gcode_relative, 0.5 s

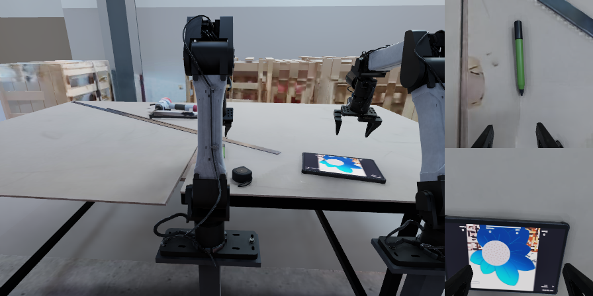R 462 -234 119, 23 -2 -97, -18 -98 -2, 95. L 433 240 117, 40 -1 -92, 0 -100 1, 45. Camera -426 180 391, 93 5 -36, 6 -100 0

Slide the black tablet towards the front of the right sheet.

T1 G91 G1 X47.5 Y10.1 Z-47.4 A0.3 B3.2 C-2.7 S94.6
T2 G91 G1 X37.4 Y-8.0 Z-39.2 A0.1 B0.9 C0.4 S45.0
